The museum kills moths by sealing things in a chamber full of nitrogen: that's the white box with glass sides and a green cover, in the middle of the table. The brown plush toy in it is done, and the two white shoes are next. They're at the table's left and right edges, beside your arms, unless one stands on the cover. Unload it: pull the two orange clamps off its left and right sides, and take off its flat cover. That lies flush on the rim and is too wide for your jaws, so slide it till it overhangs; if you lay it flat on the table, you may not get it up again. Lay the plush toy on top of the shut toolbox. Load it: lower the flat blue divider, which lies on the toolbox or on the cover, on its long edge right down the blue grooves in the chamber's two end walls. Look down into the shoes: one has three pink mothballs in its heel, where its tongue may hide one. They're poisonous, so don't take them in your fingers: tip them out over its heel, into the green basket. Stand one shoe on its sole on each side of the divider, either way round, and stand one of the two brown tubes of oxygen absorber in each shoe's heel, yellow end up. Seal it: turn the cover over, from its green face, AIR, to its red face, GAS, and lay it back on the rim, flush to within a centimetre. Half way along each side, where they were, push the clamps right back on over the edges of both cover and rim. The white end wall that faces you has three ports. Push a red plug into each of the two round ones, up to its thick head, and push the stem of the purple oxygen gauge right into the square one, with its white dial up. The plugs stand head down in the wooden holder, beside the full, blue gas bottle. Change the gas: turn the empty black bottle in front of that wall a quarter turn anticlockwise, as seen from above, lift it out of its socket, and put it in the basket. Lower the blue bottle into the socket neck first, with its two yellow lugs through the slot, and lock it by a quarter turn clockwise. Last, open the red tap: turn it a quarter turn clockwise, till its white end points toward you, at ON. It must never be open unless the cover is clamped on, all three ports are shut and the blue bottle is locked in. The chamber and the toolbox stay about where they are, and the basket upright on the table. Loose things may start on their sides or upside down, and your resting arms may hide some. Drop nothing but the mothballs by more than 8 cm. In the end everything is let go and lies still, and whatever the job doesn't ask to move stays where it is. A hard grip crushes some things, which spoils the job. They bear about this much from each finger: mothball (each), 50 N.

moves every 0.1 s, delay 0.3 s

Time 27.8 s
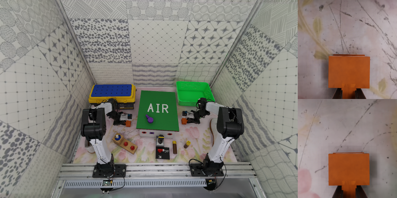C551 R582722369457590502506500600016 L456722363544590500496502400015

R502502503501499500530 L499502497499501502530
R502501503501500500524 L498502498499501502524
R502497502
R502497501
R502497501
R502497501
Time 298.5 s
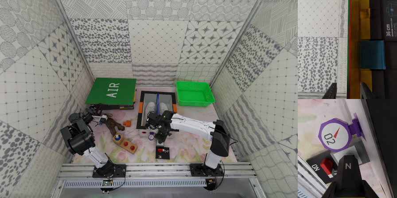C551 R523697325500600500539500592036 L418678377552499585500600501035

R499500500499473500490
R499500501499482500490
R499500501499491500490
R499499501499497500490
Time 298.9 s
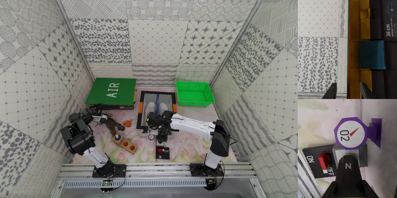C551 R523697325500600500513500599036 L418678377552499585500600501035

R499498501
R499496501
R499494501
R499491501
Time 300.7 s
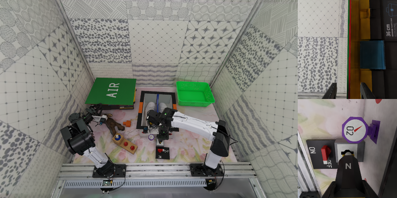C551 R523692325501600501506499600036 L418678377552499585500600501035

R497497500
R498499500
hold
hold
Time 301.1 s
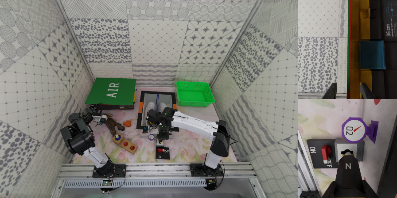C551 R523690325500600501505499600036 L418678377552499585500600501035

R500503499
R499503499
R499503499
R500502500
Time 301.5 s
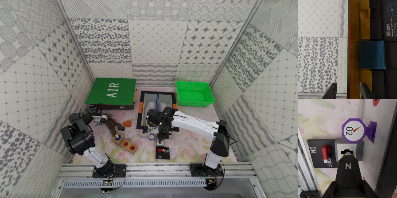C551 R523690325500600501505499600036 L418678377552499585500600501035

R500501500
hold
hold
R506481498501501501490
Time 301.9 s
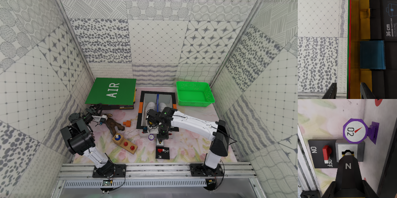C551 R523690325500600500505500600036 L418678377552499585500600501035

R513462496502503501490
R532451491504507503490
R550447485506511505490
R567448482508516506490
R572452483509520507490
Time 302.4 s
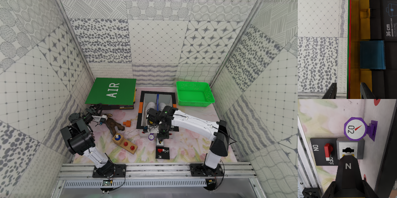C551 R523686324500600500505500600036 L418678377552499585500600501035

R564461489509522507490
R555468494510524508490
R545473499511524508490
R539476503511525509490
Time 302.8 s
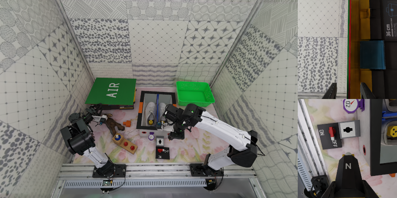C551 R543667319488599509521493598036 L418678377552499585500600501035

R535478509511526509490
R532479513511527509490
R529480518511528508490
R526480522511529508490
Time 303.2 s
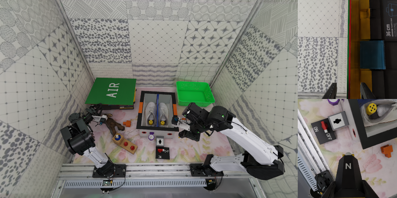C551 R554658318481596520539488591036 L418678377552499585500600501035

R524481530512529508490
R523482537513529509490
R520486544513528509490
R517488549514526509490
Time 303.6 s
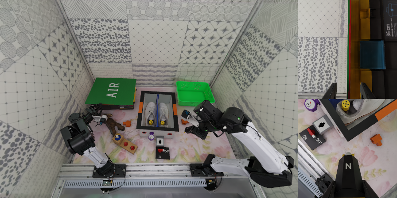C551 R562654322482593531562486577036 L418678377552499585500600501035

R512490543513520508490
R510495546512517507490
R510500548511516506490
R511503553511517506490
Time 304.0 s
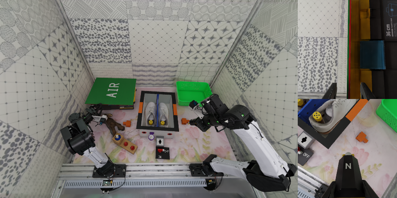C551 R569651332486590542581486557036 L418678377552499585500600501035

R506500542510512505490
R506500542511510506490
R508500544511510506490
R512504550511512506490
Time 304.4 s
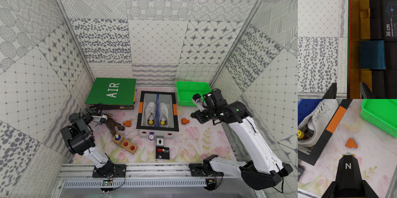C551 R574654346492587549590486540036 L418678377552499585500600501035

R508503543510509505490
R507503544511508505490
R509502545512508505490
R512503551512510505490
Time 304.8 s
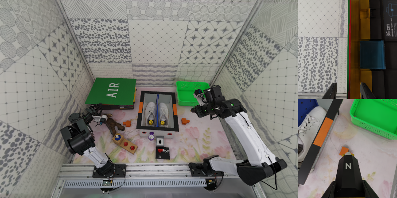C551 R578657357494585553595488530036 L418678377552499585500600501035

R510503544511509504490
R510503544511508505490
R511503545511508505490
R514505550511509505490
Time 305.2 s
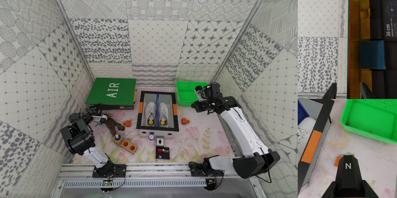C551 R581660368496582556597489522036 L418678377552499585500600501035

R511504542510508504490
R511504542510507504490
R513504543511507504490
R516507548510508504490
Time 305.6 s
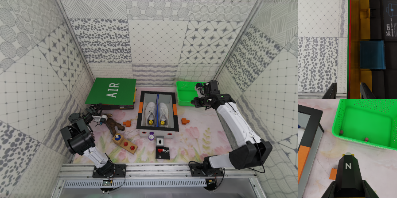C551 R584665379498581559598491516036 L418678377552499585500600501035

R513505541510507503490
R512503541510506503490
R513498544512505503490
R517501549512506503490
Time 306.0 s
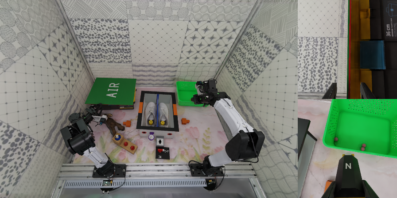C551 R588672389500580559599493510036 L418678377552499585500600501035

R515498543511506502490
R514496544511505502490
R514494546512505502490
R517496551513506503490
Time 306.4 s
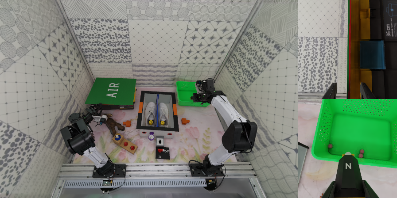C551 R592679398501580560600494507036 L418678377552499585500600501035

R515497542512506502490
R515499542511506502490
R515498544511505502490
R518498551512506502490
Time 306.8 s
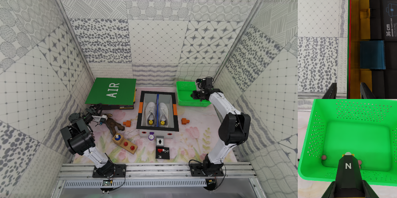C551 R596683409502578562600495503036 L418678377552499585500600501035

R517497543511506502490
R516500541510506502490
R516502542510506502490
R517504547511506502490
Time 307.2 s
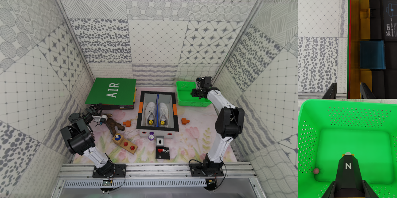C551 R599689419503577564600497500036 L418678377552499585500600501035

R516502539510505502490
R513507528509505502490
R509508521509504501490
R507508519510503501490
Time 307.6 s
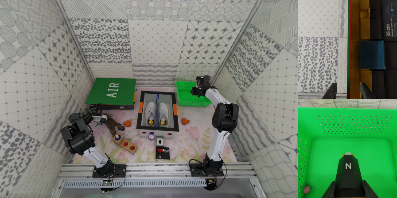C551 R603695429504576565600498497036 L418678377552499585500600501035

R506512517508503501490
R506514513506503501490
R506512511506503501490
R506509509506503501490
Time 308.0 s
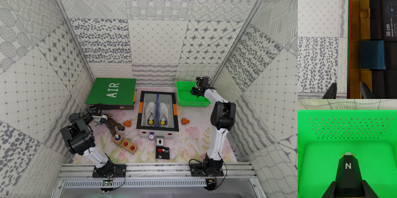C551 R604699433504574567600498496036 L418678377552499585500600501035

R506506509506503501490
R506506509506503501490
R506507508506503500490
R506508507505503500490
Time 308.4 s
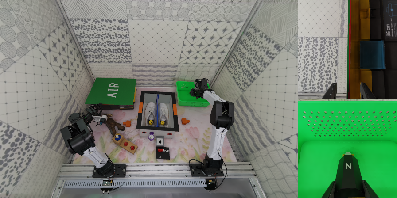C551 R604703433504574567600499496036 L418678377552499585500600501035

R506507507505503500490
R506504508505503500490
R506501507505503500490
R506500507505503500490
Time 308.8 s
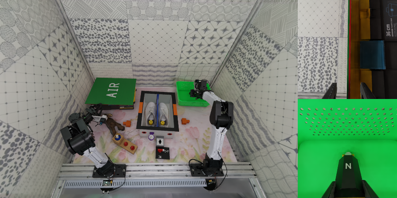C551 R604706434504574567600499496036 L418678377552499585500600501035

R506500506505503500490
R506500506505503501490
R506500505505503501490
R506499505504503500490
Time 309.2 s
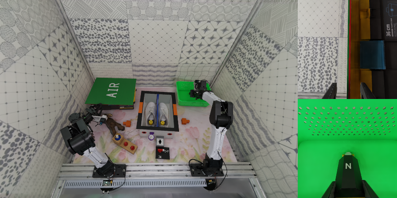C551 R604706434504573568600499496036 L418678377552499585500600501035

R504499504503502500490
R502498503
R501499502
hold
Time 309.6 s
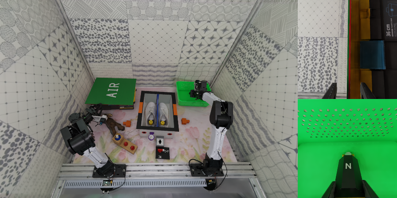C551 R605707435504571570600500494036 L418678377552499585500600501035

hold
hold
hold
R501500499499501500525 L500500506500500500515
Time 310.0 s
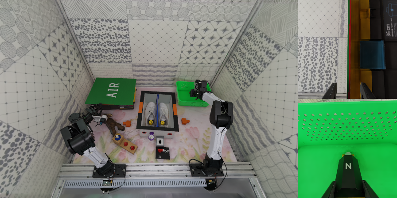C551 R605706436504570571600500494036 L418678377552499585500600501035

R501500499499501500525 L501500512500499500515
R501500499499500500522 L503500518500498500509
L505500522
R499490493 L507502523499499500500
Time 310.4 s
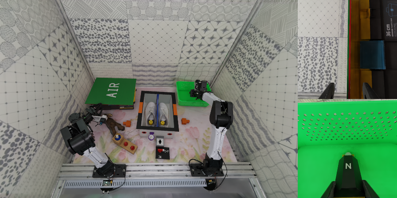C551 R605706436505570571600500493059 L418678377552499585500600501049

R498481487 L508503522
R497466483 L504503517
R497450481 L500504511
R498442486503500499500 L497505507
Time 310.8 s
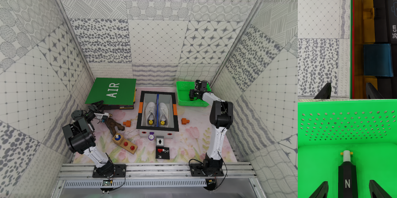C551 R605707435505571570600500493059 L422677382553499585499600501050

R498436487503500499500 L496504506
R498436487 L497504506
R498437487501500500500 L497504506
R497443474495500501500 L498503505
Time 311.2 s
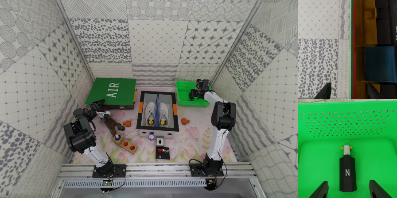C551 R605700431505573568600500493059 L422677384552499585500600501050

R497451465490500501500 L499501503
R497462458487500501500
R498472465490500501500
R498478466490501501500
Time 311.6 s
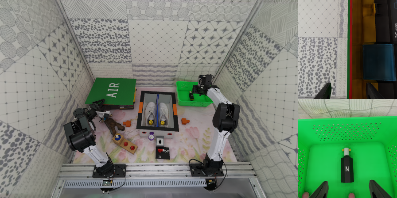C551 R605686427505575566600500493059 L422678385551500586500600500050

R498479470491501501500
R498476473493501501500
R499474476495500501500
R499476478496500500500
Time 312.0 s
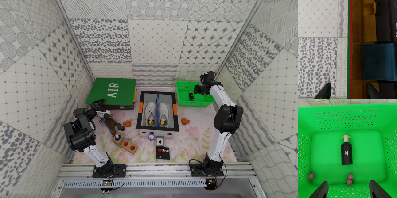C551 R604684419504583555600500492059 L421678385551500586500600500050

R499475479497500500500
R498474481498500500500
R498473482499500500500
R498472483499500500500
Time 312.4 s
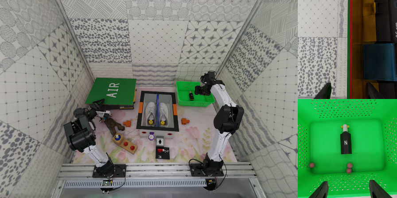C551 R605684414504587549600500492059 L421678385551500586500600500050

R499473486
R499473489
R499476491
R499476492
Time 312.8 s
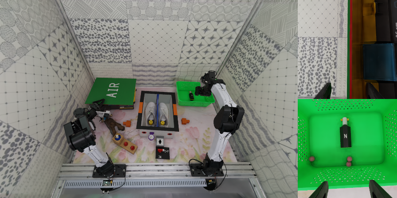C551 R604683411504589545600500492059 L421678385551500586500600500050

R499476493503500500500
R499475494504500500500
R499477495504500500500
R500484497503500500500
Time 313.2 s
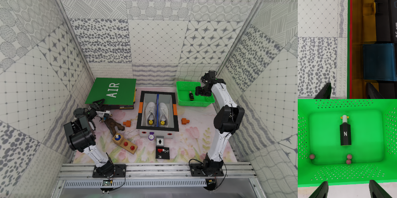C551 R604682410504590543600500492059 L421678385551500586500600500050

R500494499
R500504500
R500508500
R499507500
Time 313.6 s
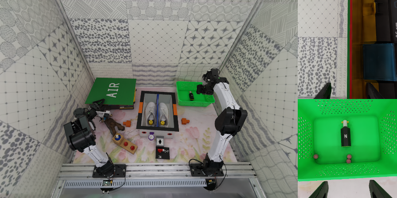C551 R604675409504588548600500492059 L421678385551500586500600500050

R500507500
R500507500
R500507500
R499507500
R499507500
R499506500
R499505501
R499504501
R499504501
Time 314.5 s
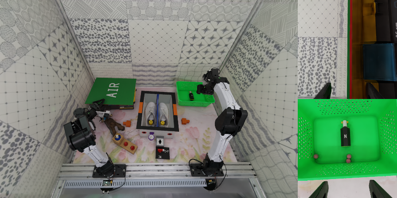C551 R604675409504588547600500491059 L421678385551500586500600500050

R499504501
R500503502
R500502502
hold
hold
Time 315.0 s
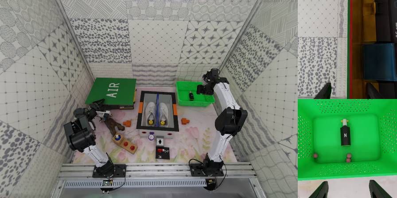C551 R604676409504588547600500491059 L421678385551500586500600500050

R500498501
R500498500 L500500500500501500460
R500498500 L500500500500501500460
L500500500500501500469
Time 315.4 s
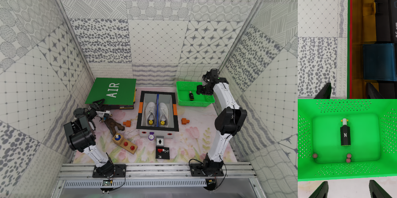C551 R604677409504589546600500491059 L421678385551500586500600500050

L501500499500501500489
hold
hold
hold
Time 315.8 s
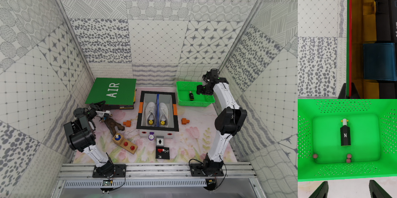C551 R604677409504588546600500491059 L421678386551500586500600500005

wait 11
L501480499
L502461499500501499496
L507442497497502492496
L511427496495502486496
L513423497495502483496
L515425498494502480496
